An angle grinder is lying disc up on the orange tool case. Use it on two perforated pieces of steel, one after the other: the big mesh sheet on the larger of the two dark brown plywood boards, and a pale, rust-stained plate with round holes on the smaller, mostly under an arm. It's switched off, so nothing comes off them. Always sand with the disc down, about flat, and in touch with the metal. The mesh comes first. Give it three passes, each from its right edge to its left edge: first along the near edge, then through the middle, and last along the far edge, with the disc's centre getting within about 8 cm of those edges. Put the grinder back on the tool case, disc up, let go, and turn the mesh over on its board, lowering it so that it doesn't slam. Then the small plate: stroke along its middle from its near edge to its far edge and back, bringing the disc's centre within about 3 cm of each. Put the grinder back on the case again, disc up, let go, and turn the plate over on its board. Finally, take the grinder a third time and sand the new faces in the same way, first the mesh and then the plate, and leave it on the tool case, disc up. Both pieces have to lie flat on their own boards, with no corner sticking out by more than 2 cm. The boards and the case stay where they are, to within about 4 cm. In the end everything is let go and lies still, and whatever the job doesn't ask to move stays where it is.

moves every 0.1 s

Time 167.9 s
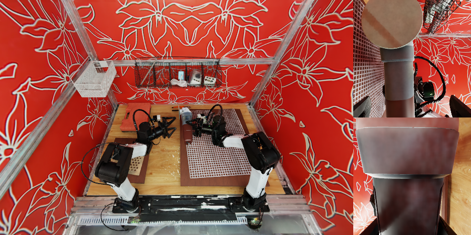C549 R516672386404507528504599490055 L501667387585502552501400501094

R499472497515499507490
R500472497515499506490
R500472497516499506490 L509509506498503497500
R500472498516499506490 L519518511496506495500
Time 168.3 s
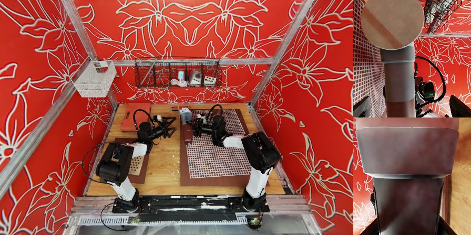C549 R516672386404507527504599489055 L502669388586502551500400503094

R500472498516500506490 L531517516496506494500
R500472499516500506490 L538508517498505495500
R500472499516500506490 L537493517502502495500
R501472499516500506490 L532487519504499497500
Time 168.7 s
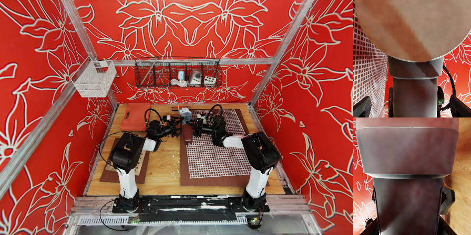C549 R516672386404507527504599489055 L515674392590501543497400508094

R501472499516500506490 L522492518502497498500
R500472499516500506490 L517497517501496499500
R500472499516500506490 L509502512499496500500
R500472499516500506490 L503505508498496501500
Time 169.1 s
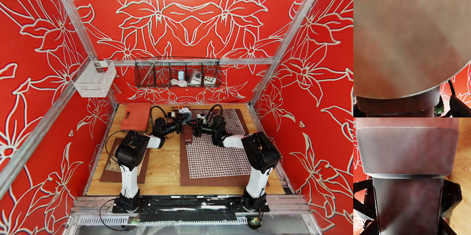C549 R516672386404507527504599489055 L521671395590497544495400504094

R501472499516500506490 L499506505497497501500
R500472499515500506490 L498505505498497501500
R500472499515500506490 L498504505498497501500
R500472499515500507490 L498504505498497501500
